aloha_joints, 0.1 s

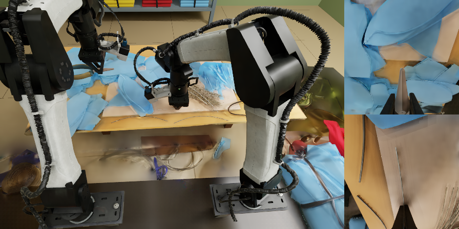R joints 30 115 80 -56 1 -58, 320 -53 21, 0 -1 -100, 100 -4 0, 1. L joints -2 126 122 -87 0 86, 421 216 126, -2 0 -100, -100 -4 2, 18. Camera -82 12 548, 57 -7 -82, -7 -100 3
[-0.031, 2.207, 2.131, -1.512, 0.000, 1.493, 0.20, 0.515, 2.008, 1.403, -0.971, 0.013, -1.015, 0.01]

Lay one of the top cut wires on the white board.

[-0.031, 2.207, 2.131, -1.512, 0.000, 1.493, 0.00, 0.515, 2.005, 1.419, -0.995, 0.004, -1.017, 0.00]
